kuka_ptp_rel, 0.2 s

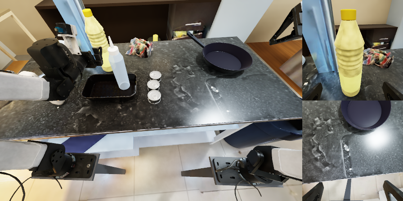R joints -13 78 98 -84 -7 -12, 279 -356 305, 47 1 -88, 0 -100 -1, 95. L joints -6 81 28 48 -4 -1, 414 280 196, 99 -3 -10, -3 -100 0, 94. Camera -21 2 459, 56 3 -83, 3 -100 -1

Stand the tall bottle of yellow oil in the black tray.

L: PTP_REL {A1 0.70, A2 0.93, A3 1.32, A4 -0.30, A5 0.72, A6 -0.12}
L: GRIP(94.5)
